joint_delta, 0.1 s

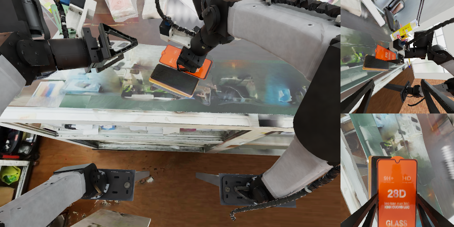R joints 24 113 84 -44 -16 -43, 382 -12 79, 16 37 -91, 93 -36 2, 73. L joints 10 73 53 -34 60 -12, 306 135 215, 43 -80 -41, -22 -54 81, 93. Camera 50 20 556, 30 1 -95, 4 -100 0

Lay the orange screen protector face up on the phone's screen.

R503516474528503508489 L502509489469502501501
